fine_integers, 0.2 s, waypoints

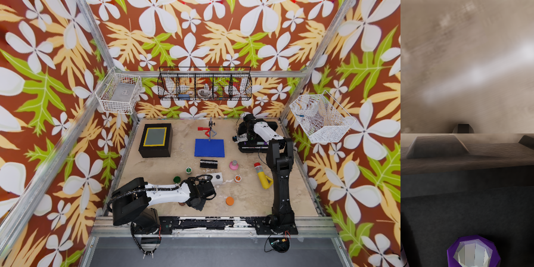R 496 -270 25, 18 -17 -97, 98 -1 18, 35. L 106 90 14, 9 -5 -99, -44 -90 1, 14. Camera -125 60 896, 63 1 -78, 0 -100 -1
49646,-26985,2535,20717,20181,134,3474,10635,9004,1404,30280,-7078,1517,1412

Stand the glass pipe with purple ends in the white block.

49660,-27171,2459,20811,20034,218,3518,10618,8989,1414,30279,-7106,1514,870
